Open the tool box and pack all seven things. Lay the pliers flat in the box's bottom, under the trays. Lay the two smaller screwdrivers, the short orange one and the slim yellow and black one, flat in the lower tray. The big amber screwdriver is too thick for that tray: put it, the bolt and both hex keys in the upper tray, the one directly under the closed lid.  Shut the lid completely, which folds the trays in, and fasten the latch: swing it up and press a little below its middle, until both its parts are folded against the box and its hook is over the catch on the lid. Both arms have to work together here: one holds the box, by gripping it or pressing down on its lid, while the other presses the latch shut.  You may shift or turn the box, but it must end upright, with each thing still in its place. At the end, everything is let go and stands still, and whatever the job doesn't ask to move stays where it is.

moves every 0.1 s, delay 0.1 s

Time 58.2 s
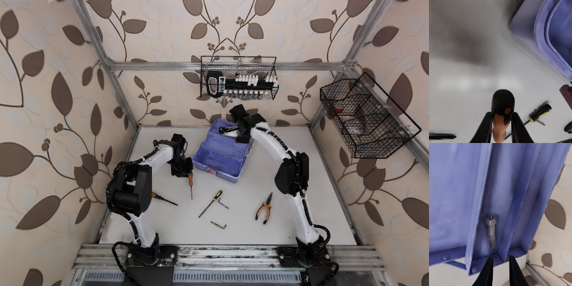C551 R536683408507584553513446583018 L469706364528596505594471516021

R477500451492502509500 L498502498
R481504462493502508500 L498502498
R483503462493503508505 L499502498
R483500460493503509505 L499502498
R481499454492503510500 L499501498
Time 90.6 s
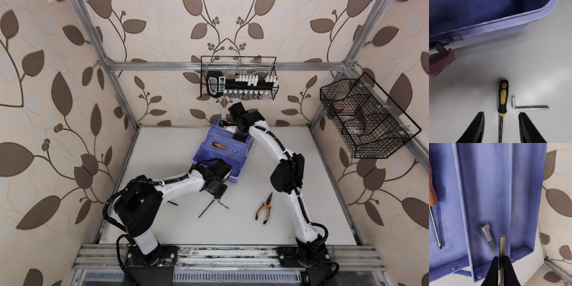C551 R535683411506585552537450578006 L504706344519594527578503437038

R501507504 L500504498
R501507504 L500503498
R501507504 L500503499
R501507504 L500502499
R501507504 L500502499
R501507504 L500502499
R501506504 L500502499
R501505503 L500502499
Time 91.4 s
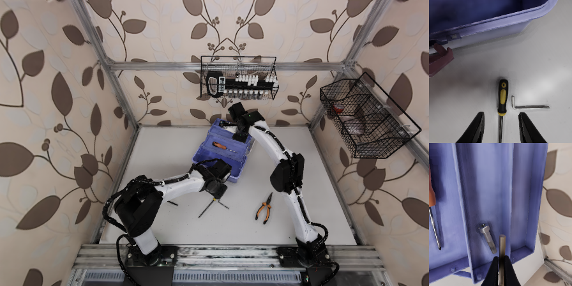C551 R535684411507585552537450578006 L504706344519594527577503437038

R501504503 L499502499
R501503503
R501503503
R501503503
R501503503
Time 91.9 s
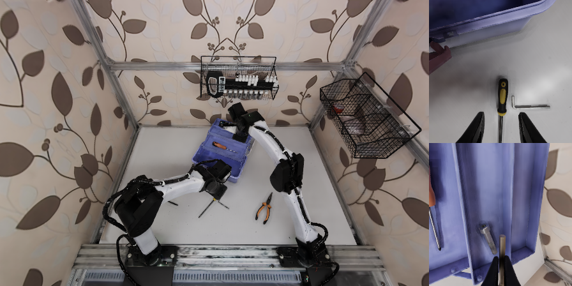C551 R535684411507585552537450578006 L504707344519595527577503436038

R501503503
R501503503
R501503503
R501503503
R501503503
R500513504500500500490 L502508501496502494500
R499522505 L503516501491503488500
R499526504 L504524501490504488500
R499518504 L505527502492503489500
R498502506504500502514 L508523501496503492500
R498501501502500502509 L508518501499502494500
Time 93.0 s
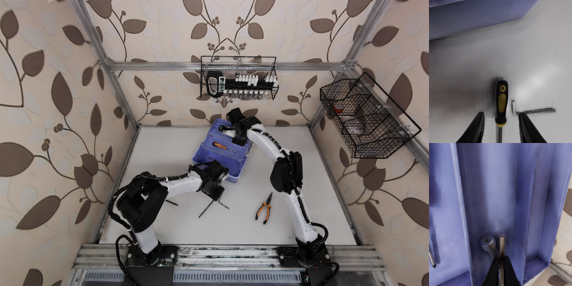C551 R535692412509585551537449578006 L503715343527595517575490435038

R499486499502499502507 L507511505501501495500
R499473495503499503500 L505509506501500497500
R499466495504499503500 L504507505
R500455491505501505500 L502506504500500498492
R502445487507504507500 L501505503500500499492
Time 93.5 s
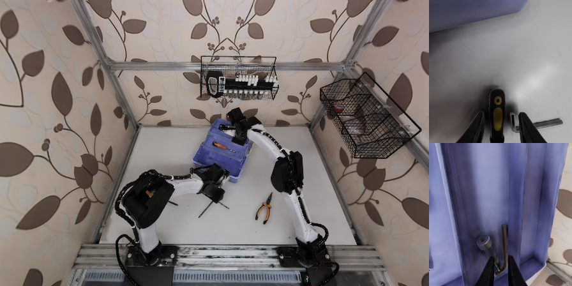C551 R535691413509584553537448577015 L505720343531594516574487434036

R507448478507511510508 L500503502500500499484
R512457469505517512508 L500502502500500499484
R515475461502522512511 L499502501499500499484
R514488461501525512507 L498503501499499500488
R512496461500526512509 L497503501499499501489
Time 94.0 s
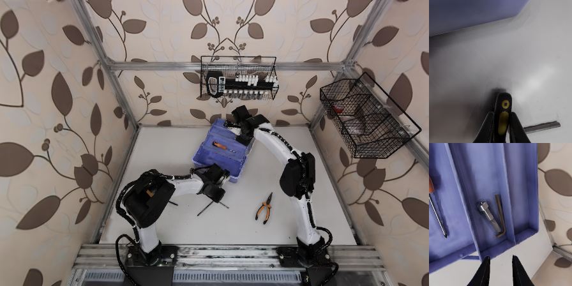C551 R541683404511585552552450569026 L506720343533593516573486433016

R512496461501526513506 L497503501499499501489
R513494461502527514507 L497493501499499501494
R514492461503527514505 L497482501499499501494
R512492463505528514500 L497473501499499501493
R511495463505528513500 L498463502
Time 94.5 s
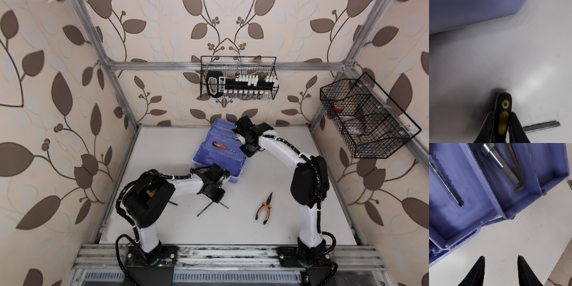C551 R547688388517589543576461551036 L505720343531594515573486433016

R511498463505527513500 L500455504
R512500463506527513500 L500453504
R513500463506528513500 L498466502
R513500463506528513500 L497478501
R512501464506528513500 L497487500
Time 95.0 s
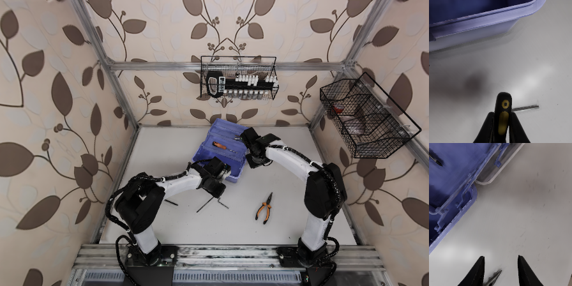C551 R554692371521591537593471520037 L505709343531594515573487433016

R512504463506527513500 L498488501
R512505463505527513500 L500487504
R511506463504527513500 L501487505
R510506463504527514500 L501487505502499498490
R510508461504527514500 L501486505502499498490
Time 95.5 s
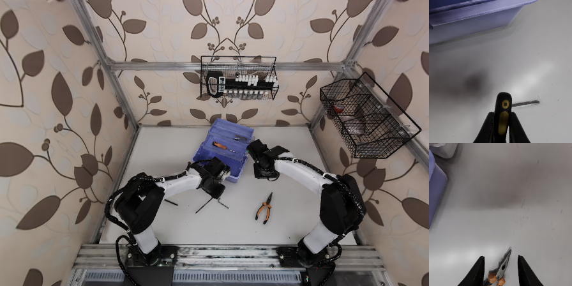C551 R561696358522591534597480491037 L505709342530594514573487433016

R510510460503526514500 L501486505502499498490
R509509462503525513500 L501486505502499498490
R504506473502519511500 L501486505502499498490
R502507477502516510500 L502486505502499498490
R501509480501514508500 L502487505502499498490
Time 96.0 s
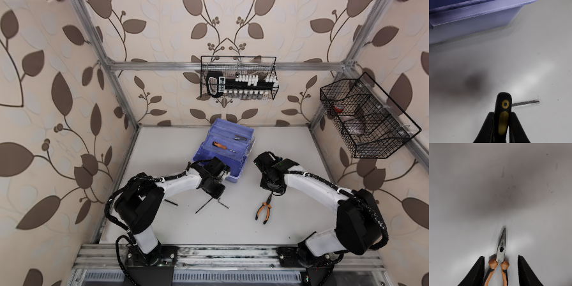C551 R566700345521593530592491462037 L505709342530594514573487433016

R503510479500512507500 L501490505
R501507484500509506500 L500494503
R499507489501506505500 L500495502
R498507492501503504500 L500495502
R498509493500502503500 L500495502
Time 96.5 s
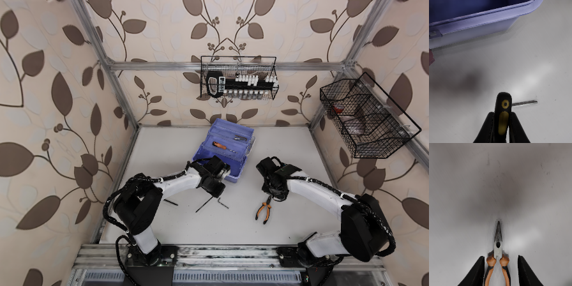C551 R568703341520594528587496451037 L505707343531594515573487433016

R497508494500501503500 L500495502
R497508495 L501495502
R497510494 L500495503
R498508494 L500495502
R498506494 L501495502
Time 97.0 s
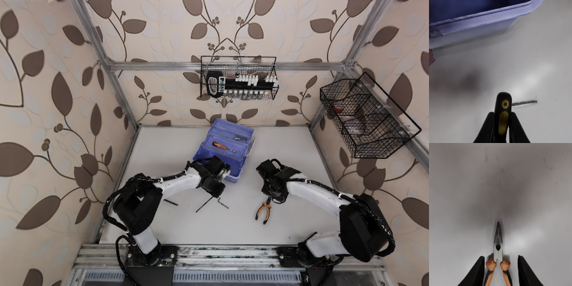C551 R568706340519594529587498450037 L505707343531594515573487433016

R498504495 L501495502
R498503494 L501496502
R498503494 L501496502
R499503493 L501495502
R499503493 L501495502
R499503493 L501495502
R499503493 L501496502
R499503493 L501496503
R499502494 L501496502
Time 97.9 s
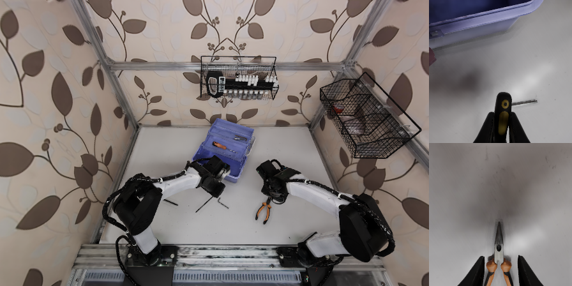C551 R567707340519594529586498450037 L505707343531594515573487433016

R499501496 L501496502
R499499498 L501497502
L501497502
L501497502
L501497502
L501497502
L500498501
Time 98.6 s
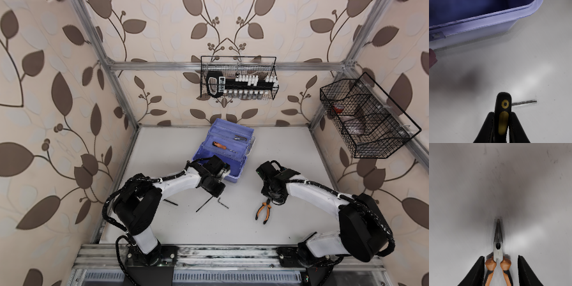C551 R567708339518594528586499450037 L505706343531594515573487433016

L500498501
hold
hold
hold
hold
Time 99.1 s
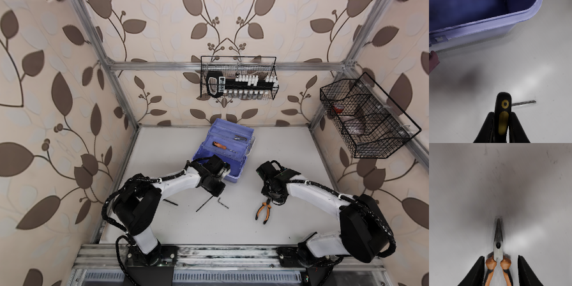C551 R567708339518594528587499450037 L505706344531594516573487433016

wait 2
R498512500 L504488508503505500490
R496523500 L507476517506510501490
R495526501 L508474519507512501490
R495526504 L508476520508515503490
R495524507 L505483517507518506490
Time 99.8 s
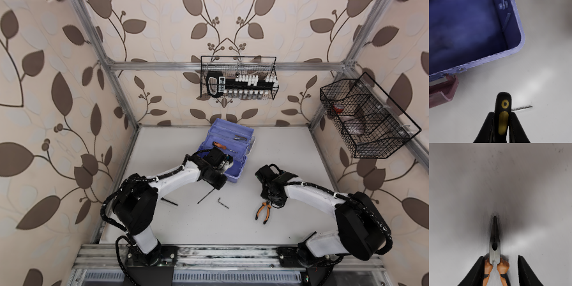C551 R567713337518595527587497450037 L508696350535591521569490428016

R496520507 L504490514506517507490
R497518506 L506490517507518508490
R497515506 L506491519507520508490
R497513506 L506495518506517508490
R498514505 L506496522508519508490
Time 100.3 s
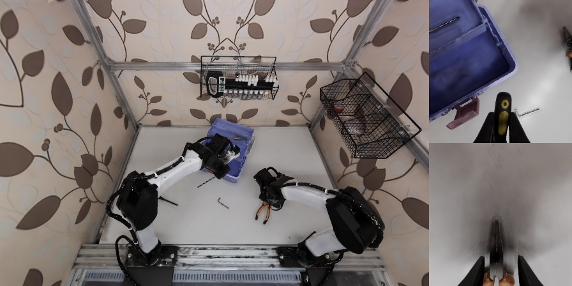C551 R566719338518594528587498450037 L512684358538589526553502415016

R498515504 L508498523509521508490
R499513503501501500492 L512502529511524508490
R499511503501501500492 L513506532512525508490
R499507504501500500484 L514511531512526508490
R499506503501500500484 L515513531512527508490
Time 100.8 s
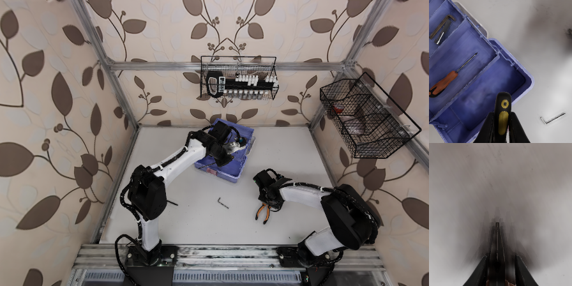C551 R566722338518594528586499450027 L516677370540587530532518407016

R500506502500500500485 L517513531512527507490
R501507501499500499489 L518512532513528506490
R501507500499500499490 L518513531513527505490
R501507500499500499494 L519513531513527505490
R501496500499500499494 L519514531514527505490
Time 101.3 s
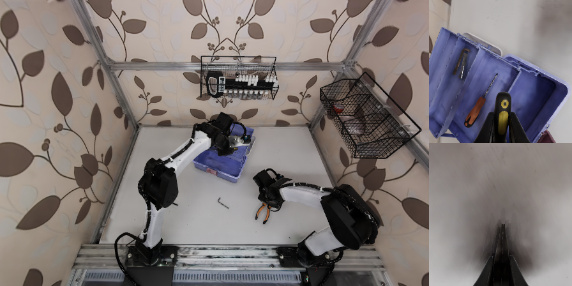C551 R566722338517594529586500450016 L522677384544583534502536407016

R501486501499500499494 L520514531514527505490
R501486500 L515515520509521504490
R499478503 L514515518508519503490
R497475507 L513516515507518503490
R497474508 L514515516507517502490
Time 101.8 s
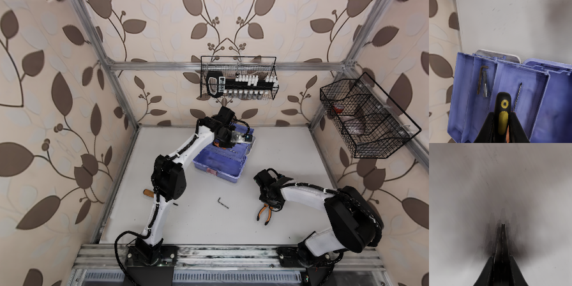C551 R567719337518595527586497450016 L527676394549579536478551417016

R497479507 L512518512504513502490
R498482505 L509522507501510503490
R498483505 L507525503498508503490
R497482506 L507526502497506502490
R497481508 L506527501497505502490
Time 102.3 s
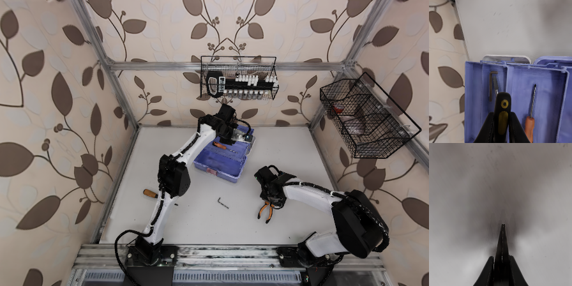C551 R567714337519595526586497450016 L529676399552578536467556424016

R497482508 L506526502497505502490
R497483507 L506526502497504502490
R497484507 L506526503496504501490
R497487507 L505524501496503501490
R496489508 L505521501496503501490
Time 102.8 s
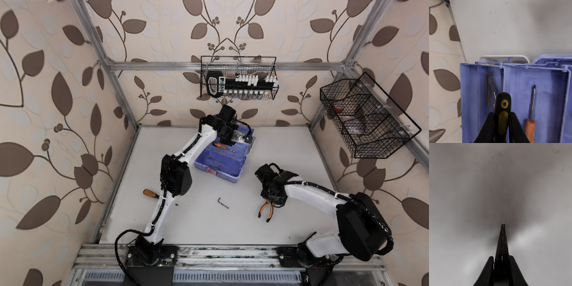C551 R567710337519595526586497450016 L530679399551579534464555425016

R496491508 L505519500497503500490
R496491509503500501490 L505518500497502500490
R496491509503500501490 L505519499497502500490
R496491509503500501490 L504519499497502500490
R496491509503500501490 L504520499497502500490
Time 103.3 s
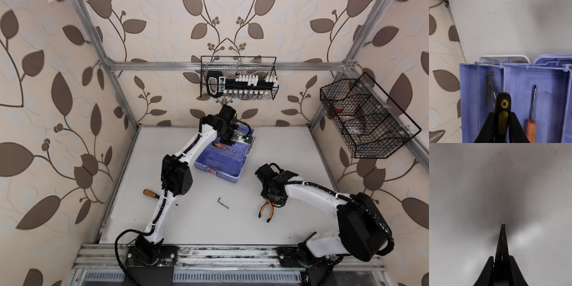C551 R567710336519595526586496450016 L530679399551579533464555425016

R496491509503500501490 L505519500497502500490
R496491509503500502490 L505516500498502500490
R496493508503500501490 L505514501
R498496505 L505514501
R499497503 L505514501
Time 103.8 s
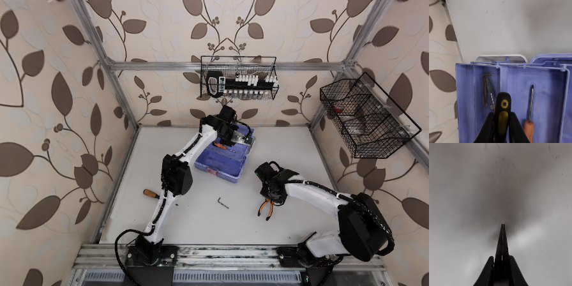C551 R566708338518595527587498450016 L529681399551580532463554424016

R499498503 L505514501
R499498503 L505514501
R500497503 L505514501
R500498503 L505514501
R500497503 L505514501
R500498503 L505514501
R500498503 L505514501
R500498503 L505513501
R500498503 L503510501
R500498503 L502505500
R500498503 L502501500
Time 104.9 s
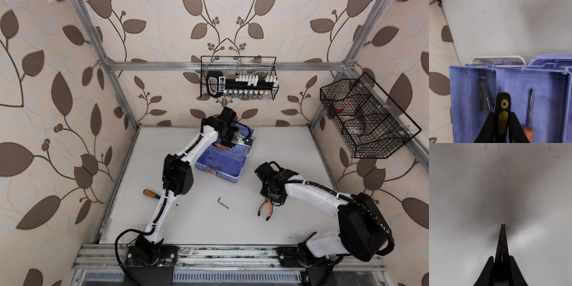C551 R566708338518595527587498450016 L530684399551580531462553424016

R500498503
R500498503
R500498503
R500499502
hold
hold
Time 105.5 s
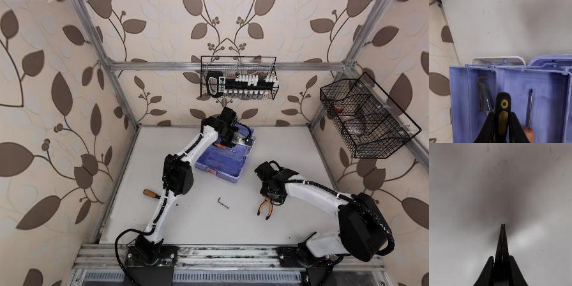C551 R566708339518594528587499450016 L530684399551580530462553424016

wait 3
L497505493496498501490
L494511486492496503490
L491517482489494504490
L489517479487493505490
L489515483490494504490
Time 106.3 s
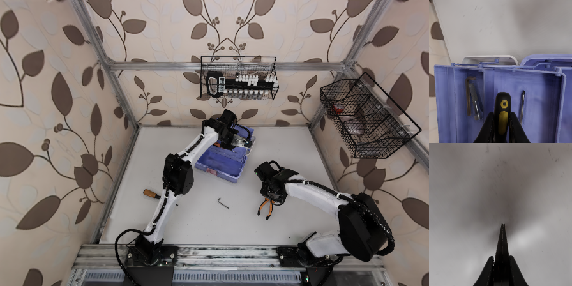C551 R566708339518594528587498450016 L529691397548584526463546419016

L492514487494495503490
L494515490497496502490
L497507495500497500490
L500490500504498498514
L500485499503498498509
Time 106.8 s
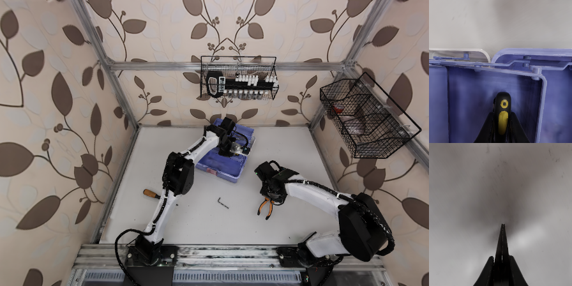C551 R566708339518594528586499450016 L527701394545587520464538415016

L499486498502498499506
L497488495
L497488495
L497488495
L496487495
L497472495501498500500
L497458495502498499500
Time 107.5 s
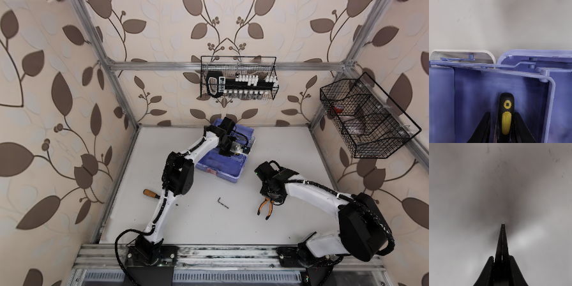C551 R566708339518594528586499450016 L527701395546586522464541416024

L497448495502498499500
R489492507500493500490 L489444491502497500500
R478483514500486499490 L480447485500497503500
R472480519500482499490 L466466476497497508511
R472483518499481498490 L457473473498497510511
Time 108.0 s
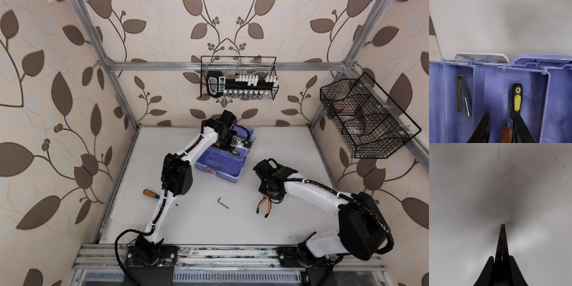C551 R562704342516594532589500455016 L527688394547585524465543417026

R477489512497481496490 L448480472499496512506
R484495504496485496490 L455483481500496510500
R483494505496485497490 L456487484501496510509
R481493506497484497490 L455492483500497511509
R477491510497482497490 L448496477499497513505
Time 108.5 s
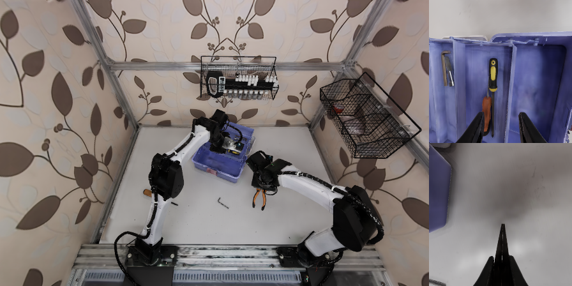C551 R553698349511593536597498474016 L513686386537591521463535414042

R480493507497485498490 L457490483501498511500
R480494507496485498490 L456489482501498511507
R479494507496484498490 L454491479501498512507
R474493509496482499490 L448496474499497514500
R478496506496485499490 L455494479500497512500
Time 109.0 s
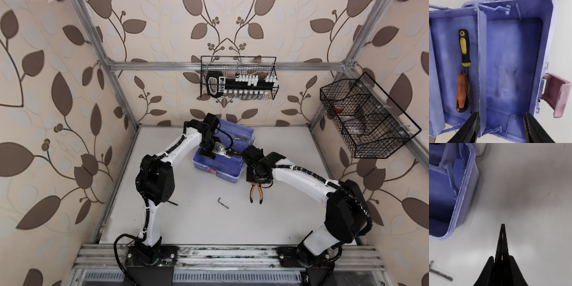C551 R547694354508592538599496489016 L500687381528594520461530413049

R478496506496484499490 L456494480500498512500
R477497507496483499490 L453498478500498512500
R473496509496481499490 L448501474499498513500
R477497506497484499490 L456498479500498512500
R477498506497484499490 L457496481501498511500
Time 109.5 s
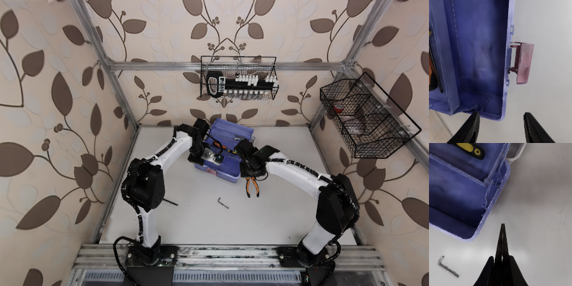C551 R539691360503592539600494507016 L486689374517597518460524411049

R476498506497483499490 L456498479501498512500
R473497510497482499490 L449502474500498513500
R476498507497484500490 L457499480500498512500
R476499507497484499490 L457499481501499512500
R475499507496482499490 L456501479500499512500
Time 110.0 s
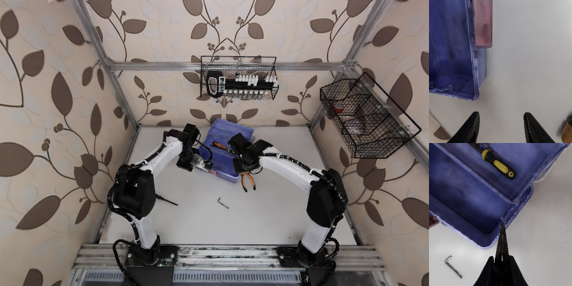C551 R531688365498592539597492524016 L472691369507598518460519411049

R471498510497481499490 L449504473499499514500
R477499506497484500490 L459500479500499512500
R476501505497483499490 L459499480500499512500
R474502507497481499490 L457501479499499512500
R470502510497480499490 L453503475498499513500
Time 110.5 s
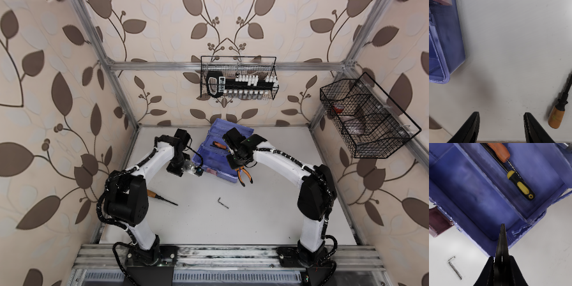C551 R524686370493592539591490539016 L460694363498598517459515410049

R468505511498479500490 L451503473498499514500
R467508510498478499490 L451503473499499514500
R469509509498479500490 L454503475499499513500
R467511510499478500490 L453504475498499514500
R467513511499477500490 L453504474498500514500
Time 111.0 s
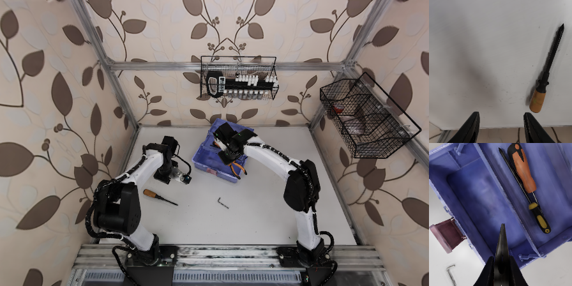C551 R514687377487592537581488558016 L444697356487598516461510409049

R468513510499478500490 L456504474497500514500
R464514513500476501490 L455506473497500514500
R463515512500475501490 L456507475497500514500
R468513509500478501490 L464507477497500512500
R471514506499480500490 L475509483497501510500
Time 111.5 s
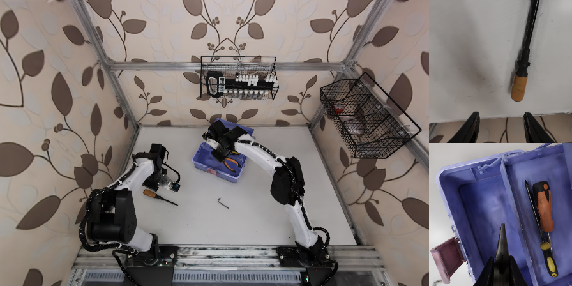C551 R504692384480591536564485575016 L430701350477596514462504408049

R474513504498482500490 L485510488498501507500
R474511504498483501490 L488512489498501506500
R478512501498485501490 L489512488498500506500
R485514496496488500490 L490508488497500505500
R489515494495491499490 L491504488497499505500
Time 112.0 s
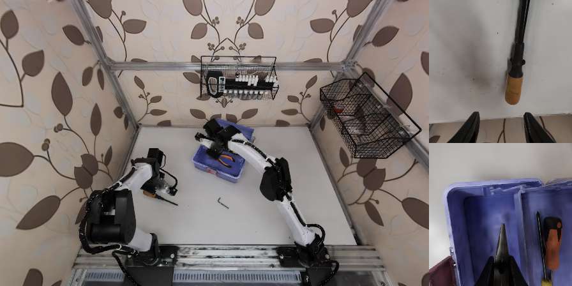C551 R497695389475591534551483584016 L427705349474595516460504408049

R490514494494493499490 L491501489497499505500
R491515493494494499490 L491501487496499505500
R492516492493495499490 L491501486495499505500
R494517490493495499490 L491502485495499505500
R494514491494496499490 L491502485495499505500
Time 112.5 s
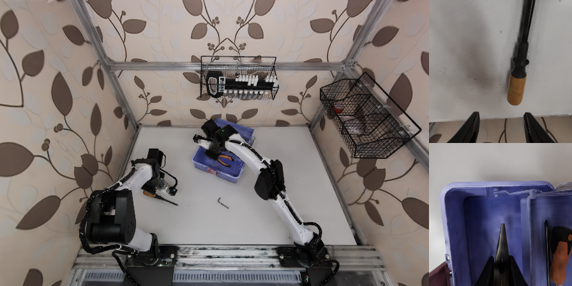C551 R495699390476592530547483587016 L426706350474595517460506409049

R495511490494496500490 L491502485495499505500
R494507492495496501490 L491502485495499505500
R494506492496496501490 L492502485495499505500
R494506492496497501490 L493501486495499504500
R494508492496497501490 L495499489496499503500
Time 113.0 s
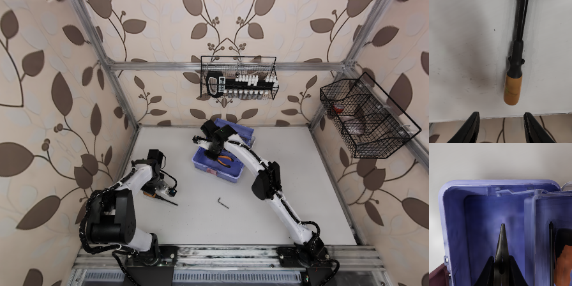C551 R495700390477593529546484588016 L425706348472595516460503408049

R494507492496497502490 L496499492497499502500
R493507493496497502490 L497499492
R493507493496497502490 L497499493
R493504494497497502490 L497499493
R493506494497497502490 L497499493
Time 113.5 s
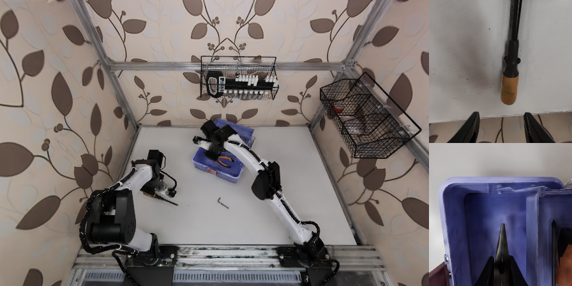C551 R495700390478593528545485588016 L425706348471594515460502408049

R493507493497497502490 L498499493
R493508493496497502490 L498499493
R493507493497497502490 L498499494
R492501495498497503490 L498499495
R492501495498497503490 L498499495
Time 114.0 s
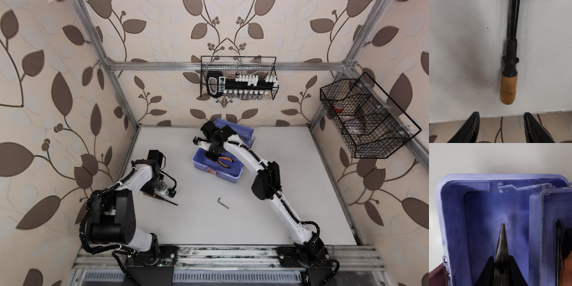C551 R496702389479594527545485588016 L425706347470594514460501408049

R492499495498497503490 L499499495
R492499495498497503490 L499499495
R492499495498497503490 L499499495
R493504494497497502490 L499499495
R494507493497497502490 L499499496
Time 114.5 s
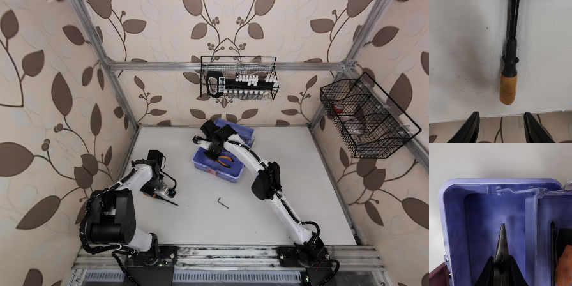C551 R495700390478593528545485588016 L424706347470594514460501408049

R494507493497497502490 L499499496
R493506493497497502490 L499499497
R491493496499497504490 L499499498
R490488498500497505490 L500499498
R491491497500497505490 L500499498
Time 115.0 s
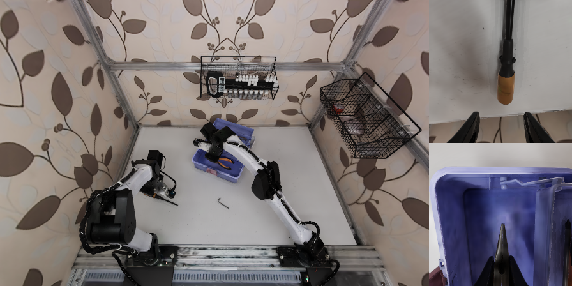C551 R496703389479594526545485588016 L424706347470594513460500408049

R493503493497497502490 L500499498
R495509491496497501490 L500499499
R493500494498497503490 L500498499
R493500494498497503490 L500499499
R492495495499497504490
